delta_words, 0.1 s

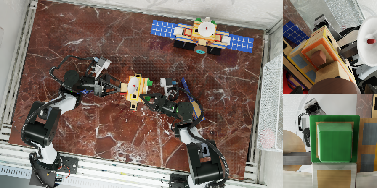R 4 1193 196, -93 0 37, 0 100 0, 47. L -93 1193 240, 99 -1 -13, -8 -87 -49, 66. Camera 1361, 0 98 17, 100 0 0

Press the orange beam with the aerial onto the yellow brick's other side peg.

R down 1 near 1 tipaway 0 open 1 L right 0 open 2
